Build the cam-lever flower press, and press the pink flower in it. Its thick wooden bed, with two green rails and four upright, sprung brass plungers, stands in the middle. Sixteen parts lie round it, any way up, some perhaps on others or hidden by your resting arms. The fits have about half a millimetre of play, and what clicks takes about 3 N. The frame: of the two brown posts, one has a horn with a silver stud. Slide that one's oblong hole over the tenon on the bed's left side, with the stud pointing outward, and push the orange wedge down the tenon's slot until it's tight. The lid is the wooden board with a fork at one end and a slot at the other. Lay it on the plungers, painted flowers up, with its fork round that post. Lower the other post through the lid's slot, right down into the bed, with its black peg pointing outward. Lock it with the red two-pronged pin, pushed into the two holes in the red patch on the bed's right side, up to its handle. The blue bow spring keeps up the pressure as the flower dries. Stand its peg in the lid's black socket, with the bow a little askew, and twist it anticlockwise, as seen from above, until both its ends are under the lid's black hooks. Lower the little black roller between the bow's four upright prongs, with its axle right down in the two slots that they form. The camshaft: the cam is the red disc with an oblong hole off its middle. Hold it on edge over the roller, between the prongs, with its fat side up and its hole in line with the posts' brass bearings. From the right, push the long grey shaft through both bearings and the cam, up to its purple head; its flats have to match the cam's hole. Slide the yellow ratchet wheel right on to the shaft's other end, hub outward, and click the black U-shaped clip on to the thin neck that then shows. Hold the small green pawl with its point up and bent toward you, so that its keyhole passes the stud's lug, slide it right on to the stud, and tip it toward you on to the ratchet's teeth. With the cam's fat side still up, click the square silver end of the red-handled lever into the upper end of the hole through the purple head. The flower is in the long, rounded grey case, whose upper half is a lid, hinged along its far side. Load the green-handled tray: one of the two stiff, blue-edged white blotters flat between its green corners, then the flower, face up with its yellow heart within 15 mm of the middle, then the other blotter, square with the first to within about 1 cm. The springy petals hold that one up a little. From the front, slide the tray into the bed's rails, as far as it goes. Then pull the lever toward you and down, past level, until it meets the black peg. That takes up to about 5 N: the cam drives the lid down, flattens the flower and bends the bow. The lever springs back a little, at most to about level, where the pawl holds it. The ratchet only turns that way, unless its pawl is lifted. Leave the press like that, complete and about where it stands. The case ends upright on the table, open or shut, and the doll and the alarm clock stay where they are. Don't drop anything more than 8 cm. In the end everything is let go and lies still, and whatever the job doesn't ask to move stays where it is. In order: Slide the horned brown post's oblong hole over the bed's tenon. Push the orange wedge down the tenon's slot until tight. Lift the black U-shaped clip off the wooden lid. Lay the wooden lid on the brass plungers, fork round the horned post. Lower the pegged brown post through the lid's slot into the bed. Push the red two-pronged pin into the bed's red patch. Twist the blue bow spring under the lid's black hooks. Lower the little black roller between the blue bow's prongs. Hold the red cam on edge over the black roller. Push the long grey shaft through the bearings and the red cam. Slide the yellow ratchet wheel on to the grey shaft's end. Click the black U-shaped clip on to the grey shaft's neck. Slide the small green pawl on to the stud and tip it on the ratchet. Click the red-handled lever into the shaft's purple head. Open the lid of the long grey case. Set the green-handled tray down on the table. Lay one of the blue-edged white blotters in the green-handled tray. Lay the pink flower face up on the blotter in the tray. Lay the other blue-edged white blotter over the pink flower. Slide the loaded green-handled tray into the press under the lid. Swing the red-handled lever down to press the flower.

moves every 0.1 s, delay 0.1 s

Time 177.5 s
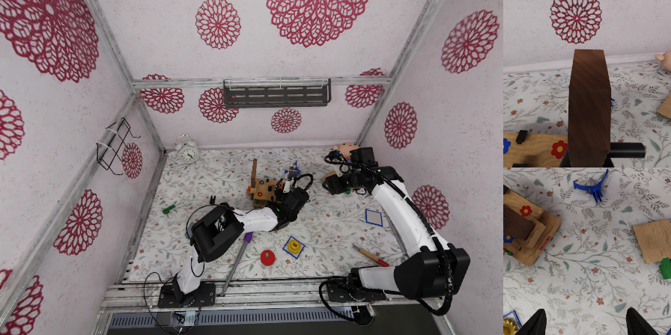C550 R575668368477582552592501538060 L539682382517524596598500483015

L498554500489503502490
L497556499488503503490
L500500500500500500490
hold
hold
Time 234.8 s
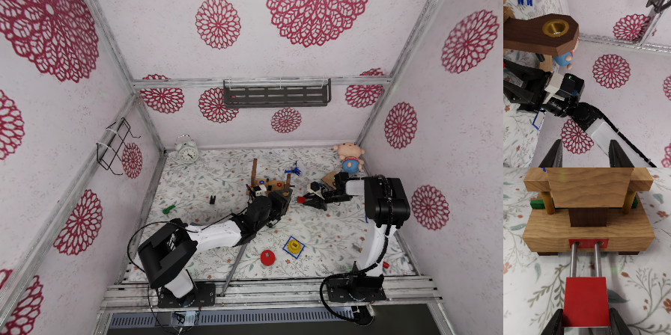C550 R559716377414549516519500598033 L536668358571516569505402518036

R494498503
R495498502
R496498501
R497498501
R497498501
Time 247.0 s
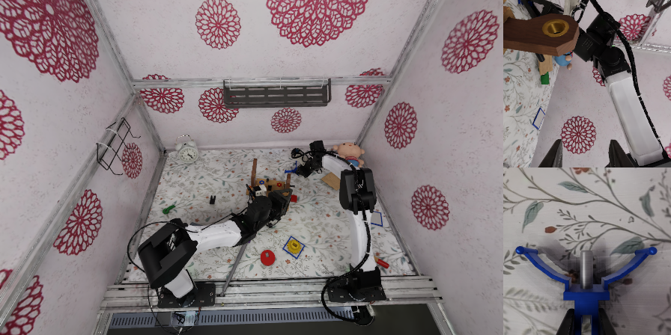C550 R559719423464585538572499569016 L536668358571516569505402518037

R500499500500500500486
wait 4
R500487499 L497499507499500505508
R499474499 L493498514498501509508
R497461493499503501490 L489496518497503513500
R495449488498505503490 L485492520497504516500
R494443488499506503490 L486493514496505516500
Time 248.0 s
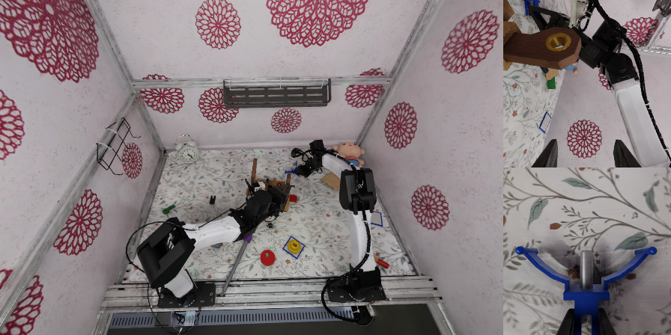C550 R559717420464587534573503568016 L533668363569524568513403520044

R494434486500507504490 L488497507495506515500
R494432484501508504490 L488502503494506514500
R494433480500509505490 L486504502494506513500
R496447485500507504490 L489502500496505510500
R497452481499507504490 L493499499498504506500
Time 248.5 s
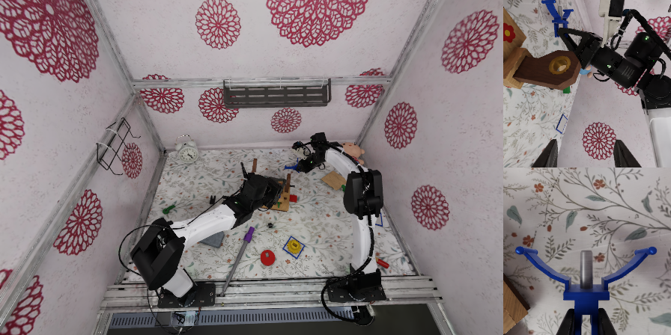C550 R556698414463586534578509562016 L529667366568537563528407524044

R498455477497508504490 L497497497499503504500
R497450473497509504490 L498496499
R497454478499507503490 L498493500
R496455475499507504490 L498491501
R497458471497508504490 L498492501
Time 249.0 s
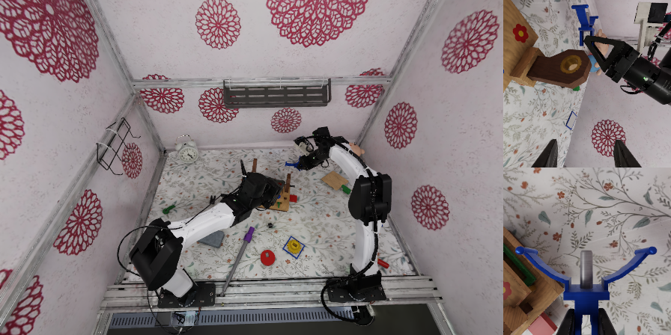C550 R554687406463587533583515554016 L528668365569540561532409525044

R497457466496509504490 L499494501
R498463473497507503490 L499498501
R496464470498508503490
R494467466496509503490
R492466460495510504490
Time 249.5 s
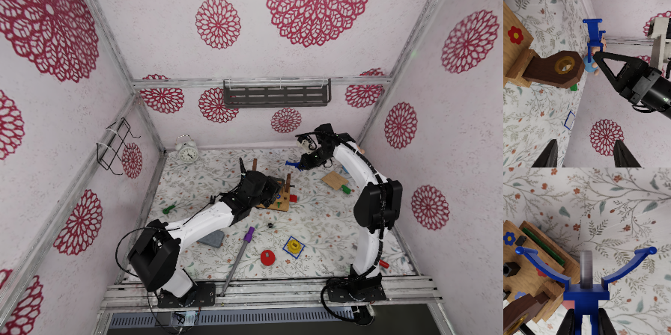C550 R552677396463588530587522545016 L528666366569540561532408524044

R495469470498508503490
R495472468498509503490
R494477465497510503490
R490479458495512503490
R493480468498509502490
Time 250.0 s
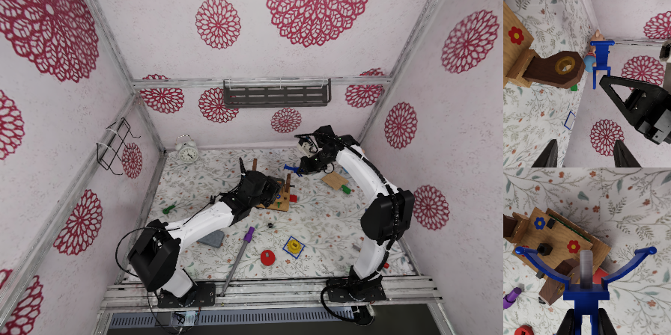C550 R547671382461589526589529535016 L528666366569540561532408524044

R494483470498510502490
R496489472498511502490
R495493471498511501490
R494490475500510501490
R497487485502508501490
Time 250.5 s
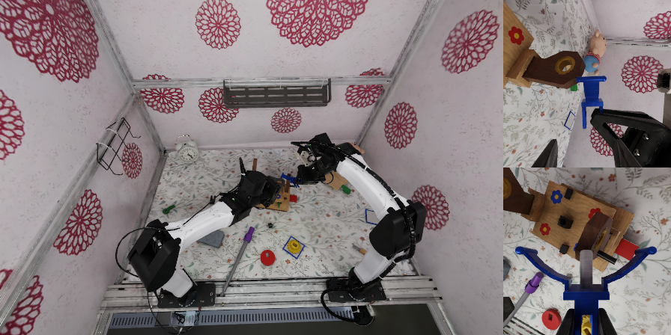C550 R542670368462590522591533524016 L528666366569540561532408524044

R499489490503508501490
R500492493503507501490
R500494492504506501490
R500491494505505501490
R500489496505504501490
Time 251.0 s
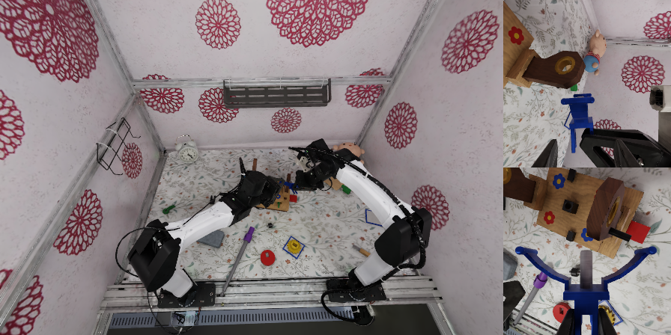C550 R540671363462590521592535518016 L528666366569540561532408524044

R500489498506504501490
R500491497505504500490
R501491497505504500490
R502489500506503500490
R504489503506502500490
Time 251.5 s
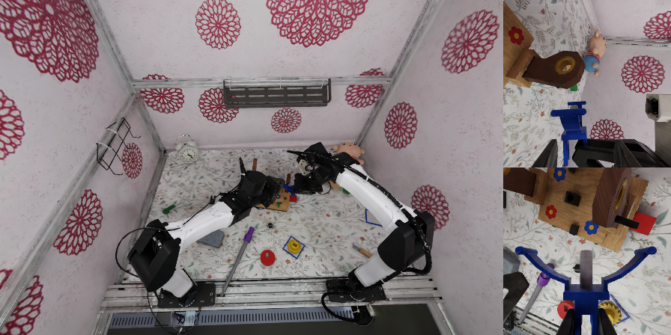C550 R539671360462590521592536515016 L528666366569540561532408524044

R504489504506502500490
R504489504506502500490
R504489504506502500490
R504490503506501500490
R503493503504500500490
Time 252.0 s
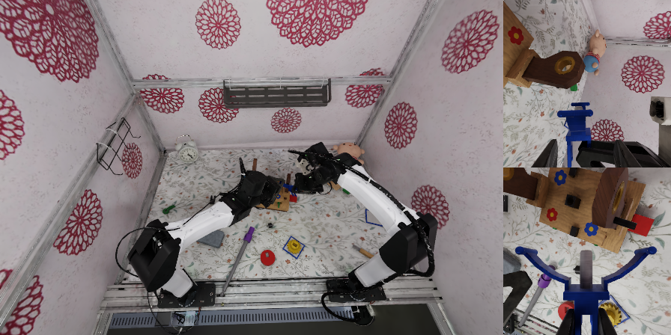C550 R540669361462589525592535515016 L528666366569540561532408524044

R501498502
R501501502
R500502501
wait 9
L503501501
L506502501
L509503502
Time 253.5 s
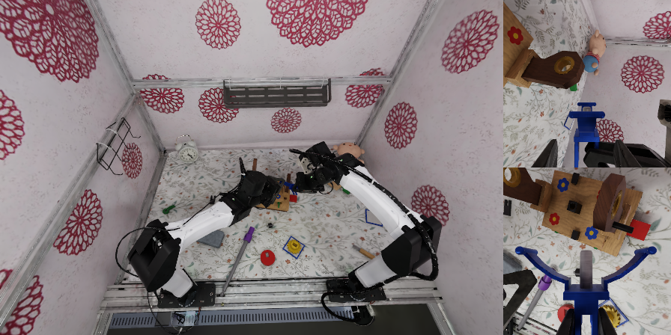C550 R540668361462589527592535516016 L528666366569540561531408524044

L511503501
L509502501
L506500499
L505499498
L504500498
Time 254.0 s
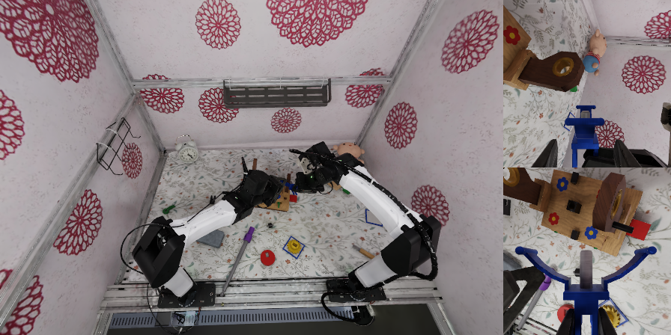C550 R540668361462589526592535515016 L530667367569540561532408525044

L503500498
L503500499
L502500499
hold
hold
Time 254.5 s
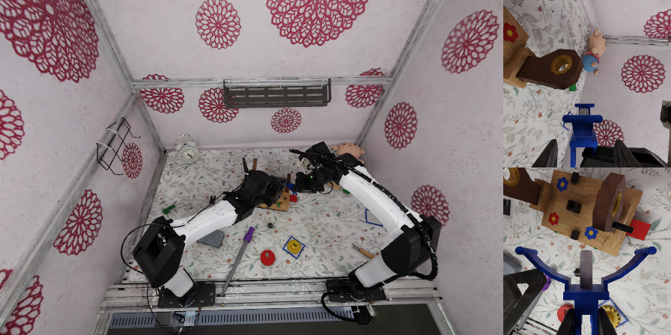C550 R540668361462589526592535515016 L531667366569540561531408524044

hold
hold
L504502503500500499500
L506504505
L508504506
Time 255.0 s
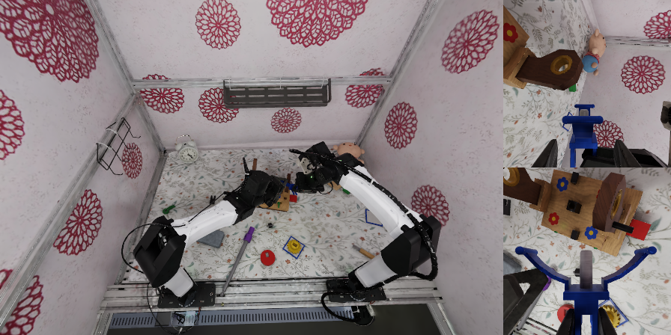C550 R540668361462589526592535515016 L532667367569539561531408525044

L505503504
L505500504
L505499504
L506501505
L506503505
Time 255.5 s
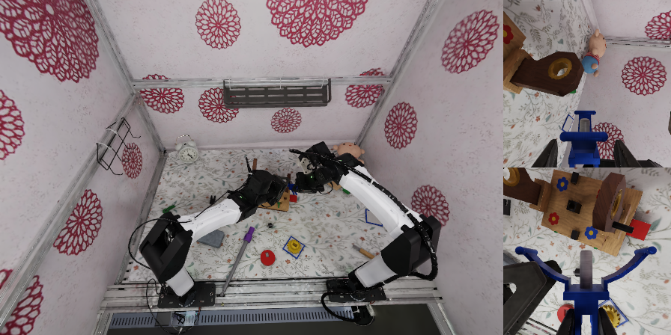C550 R540668361462589526592535515016 L534668369569539561531408525044

L504502503
L502500501
hold
hold
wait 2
L500499500500499500460
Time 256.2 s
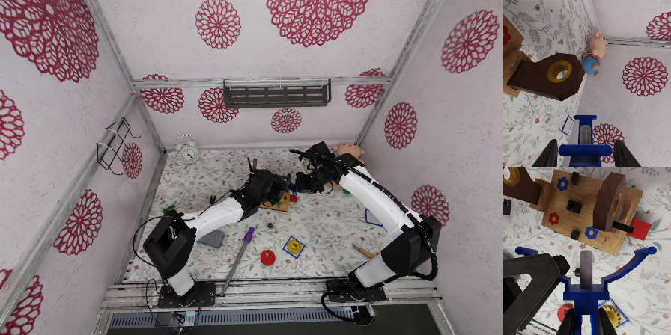C550 R540668361462589526592535516016 L535669370569539561531408525044

L500499500500499500460
L500499500500499500478
L500499500500500500486
L500499500500500500486
L501499500500500500486
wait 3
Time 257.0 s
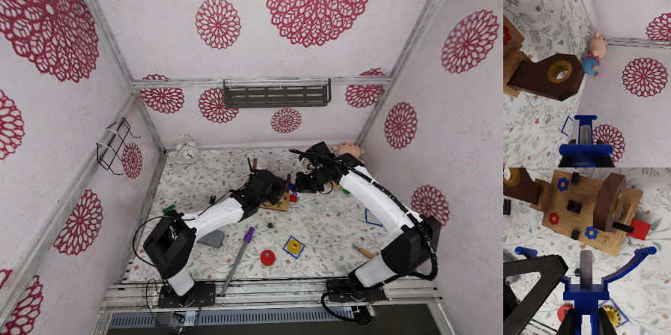C550 R540668361462589526592535516016 L535669370568540561531408525016

hold
R501500500500501500526
R501500500500501500526
R501500500500501500521
L499502500
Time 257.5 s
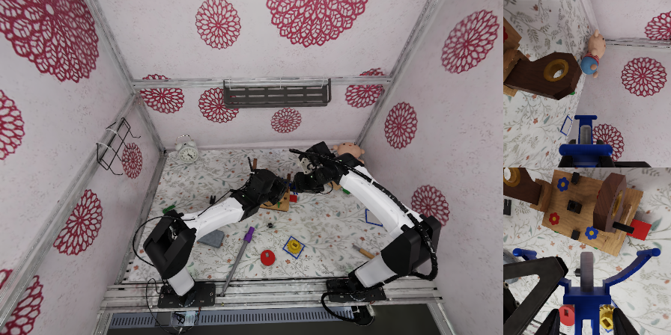C550 R540668361462589526592535516040 L535668370569539561530408525016

L498503500
L498503500
R505491499 L498503500
R509484497 L498503500
R511476494 L499503500
R512469492 L499503499
R508475492 L499503499
R505483492 L499503499
